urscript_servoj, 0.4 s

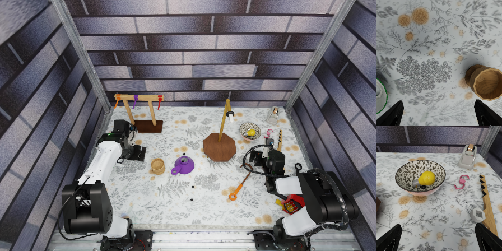R joints 3 89 19 47 9 1, 380 -309 76, 91 -10 -40, -9 -99 4, 94. L joints 3 84 64 -51 3 9, 324 311 122, 32 -3 -95, -11 -99 -1, 89. Camera -120 59 893, 63 0 -78, 0 -100 0
servoj([0.0608, 1.5588, 0.3364, 0.8138, 0.1611, 0.0220]) # right
rq_move(0) # right
servoj([0.0454, 1.4684, 1.1247, -0.8928, 0.0535, 0.1516]) # left
rq_move(14) # left

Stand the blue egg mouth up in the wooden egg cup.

servoj([0.3150, 1.6351, 1.2850, -0.7175, -0.0081, 0.0008]) # left
rq_move(12) # left
